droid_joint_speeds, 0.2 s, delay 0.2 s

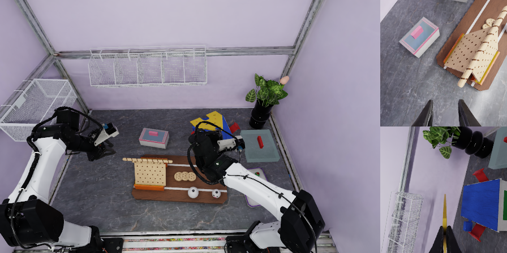R joints 42 79 58 -8 62 96, 363 -183 262, 89 -38 -24, -34 -22 -92, 5. L joints 8 84 83 -70 34 64, 317 251 222, 33 -51 -79, -88 -48 -6, 30. Camera -118 -63 881, 64 -1 -77, -2 -100 -1

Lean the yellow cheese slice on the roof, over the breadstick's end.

[0.12, -0.05, 0.41, -0.70, -0.21, -0.32, 1.00, -0.01, 0.02, 0.00, 0.04, 0.02, -0.04, 0.65]
